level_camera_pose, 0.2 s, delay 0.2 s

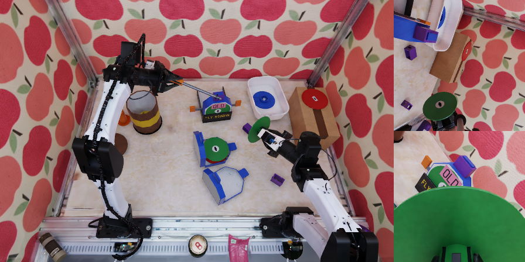R 255 758 448, -58 27 77, 53 -59 61, 26. L -60 630 585, 84 44 31, 32 -87 38, 20. Camera 963, 1 86 51, 100 -1 0
R564689362442527577553441561026 L485657396584544531532413538020

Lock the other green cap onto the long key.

R541669370413491549536421550000 L486659394585545528531414541000
